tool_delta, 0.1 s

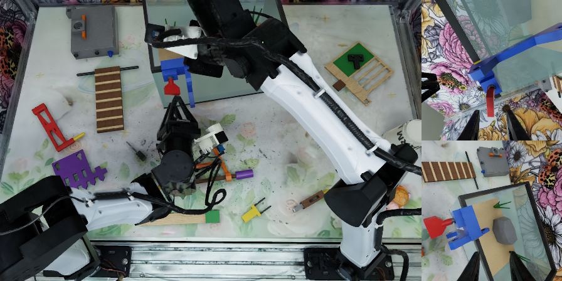R -47 558 406, -46 70 54, 19 -52 83, 35. L -88 659 324, -10 1 99, -45 89 -6, 31. Camera 844, -1 94 34, 100 2 0

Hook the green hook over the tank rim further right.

R500500500500500500501 L497501492499498499501
